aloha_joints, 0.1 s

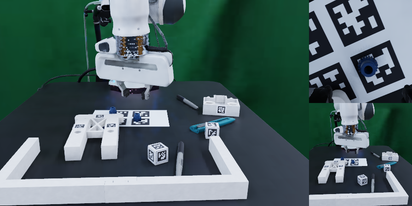R joints 1 7 -2 -162 9 161 64, 330 -5 78, -15 6 -99, 48 88 -2, 43. Camera 1059 -27 279, -95 9 -30, 10 100 1
[0.017, 0.114, -0.028, -2.830, 0.150, 2.805, 1.111, 0.54]

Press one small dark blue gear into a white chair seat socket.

[0.007, 0.091, -0.018, -2.841, 0.223, 2.823, 1.157, 0.54]
